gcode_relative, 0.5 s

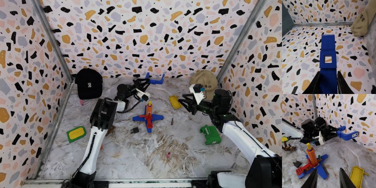R 360 -170 251, 63 74 -25, 76 -65 1, 36. L 561 -5 174, 40 -88 27, 11 -24 -96, 28. Camera -139 70 867, 65 -3 -76, -2 -100 3

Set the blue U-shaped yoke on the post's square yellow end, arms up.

T1 G91 G1 X43.2 Y10.7 Z2.1 A13.0 B16.2 C2.3 S43.1
T2 G91 G1 X0.6 Y0.1 Z0.7 A0.1 B0.0 C0.2 S14.4
